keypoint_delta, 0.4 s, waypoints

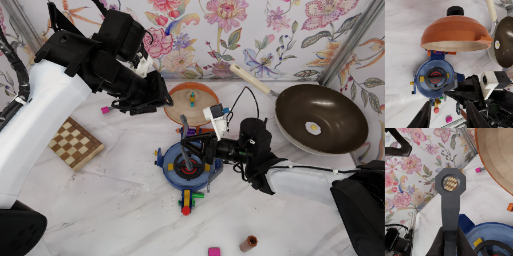R -8 530 331, -95 14 29, 31 63 71, 16. L -70 415 364, 44 84 32, 89 -46 0, 45. Camera 696, 1 81 58, 100 -1 0

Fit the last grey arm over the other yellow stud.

R475489510505488518495466498 L499501500505497500497502499
